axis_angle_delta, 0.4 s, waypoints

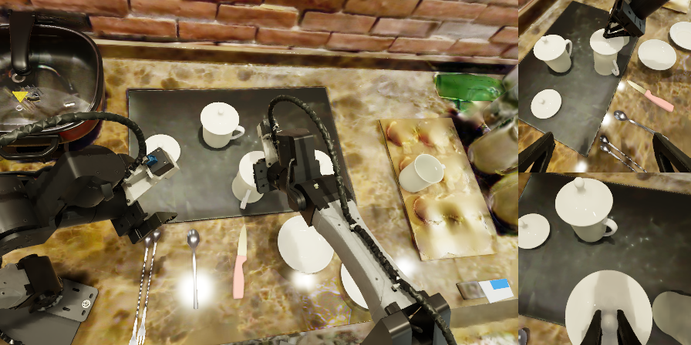R 375 -41 158, 50 37 -78, 59 -80 0, 16. L 199 130 259, 55 -50 -67, -67 -74 0, 92. Camera 1 14 862, 45 -7 -89, 25 -95 20

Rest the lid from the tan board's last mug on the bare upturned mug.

right position: 0.0 0.2 -1.2; rotation: 0.07 0.15 -0.99 0.9; gripper: 0.0
left position: 0.0 0.0 0.0; rotation: 0.67 0.74 0.00 0.1; gripper: 9.3
